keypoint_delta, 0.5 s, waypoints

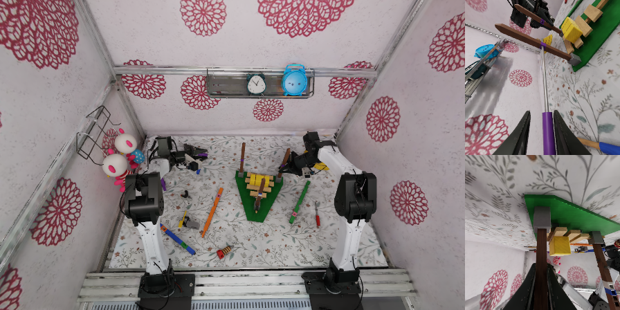R 243 802 544, -66 74 9, -13 1 -99, 15. L -117 756 597, 91 22 35, -7 91 -41, 36. Camera 909, 1 79 62, 100 -2 0

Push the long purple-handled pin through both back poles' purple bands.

R493503498490493478495492507 L500502500501502498501493500
